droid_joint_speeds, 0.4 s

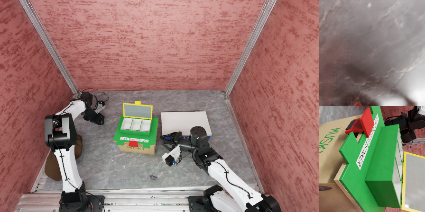R joints 23 57 30 6 -43 -93, 235 -80 200, 35 89 -29, 29 19 94, 33. L joints 8 128 98 -50 6 28, 465 342 14, 18 -8 -98, -38 -93 1, 63. Camera -117 -56 892, 63 0 -77, 0 -100 1

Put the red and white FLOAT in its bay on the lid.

[0.00, 0.00, 0.00, 0.00, 0.00, 0.00, 0.65, -0.01, 0.00, 0.00, 0.00, 0.00, 0.00, 0.43]
